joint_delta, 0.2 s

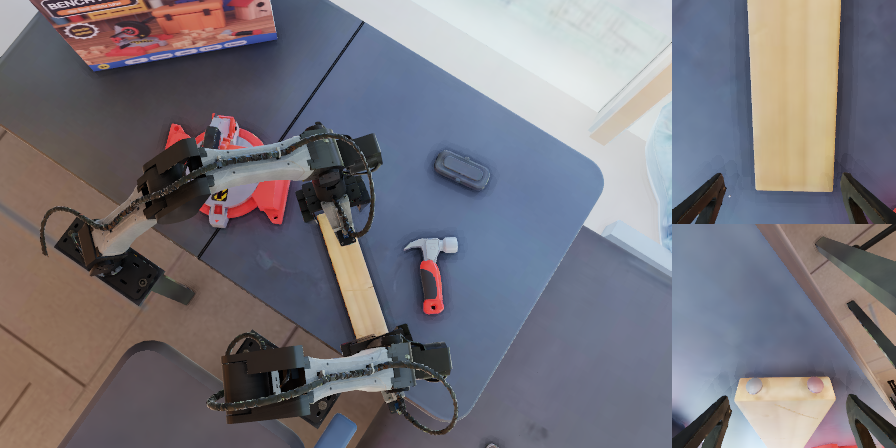R joints -49 80 36 -49 -16 79, 150 -315 22, 17 22 -96, -78 62 1, 87. L joints -39 132 107 -62 19 90, 321 -118 34, -17 -27 -95, -78 63 -4, 88. Camera 75 -276 1355, 17 11 -98, 55 -83 0

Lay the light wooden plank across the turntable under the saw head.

R500499492515501498501 L500508488504500500499
